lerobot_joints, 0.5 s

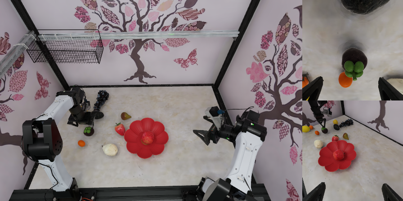R joints -35 64 65 -79 -64 -76, 236 -286 274, 58 69 -44, 75 -66 -2, 92. L joints 1 110 89 -70 0 6, 354 315 96, -1 0 -100, -8 -100 0, 87. Camera -126 -54 888, 64 -1 -77, -2 -100 0
{"right_j1.pos": -35.1, "right_j2.pos": 64.4, "right_j3.pos": 65.2, "right_j4.pos": -78.9, "right_j5.pos": -63.7, "right_j6.pos": -75.8, "right_grip.pos": 98, "left_j1.pos": 1.3, "left_j2.pos": 109.6, "left_j3.pos": 88.8, "left_j4.pos": -70.3, "left_j5.pos": 0.3, "left_j6.pos": 6.3, "left_grip.pos": 93}

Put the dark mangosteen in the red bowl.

{"right_j1.pos": -35.1, "right_j2.pos": 64.4, "right_j3.pos": 65.2, "right_j4.pos": -78.9, "right_j5.pos": -63.7, "right_j6.pos": -75.9, "right_grip.pos": 99, "left_j1.pos": 0.4, "left_j2.pos": 110.5, "left_j3.pos": 78.4, "left_j4.pos": -59.1, "left_j5.pos": 0.3, "left_j6.pos": 5.9, "left_grip.pos": 92}
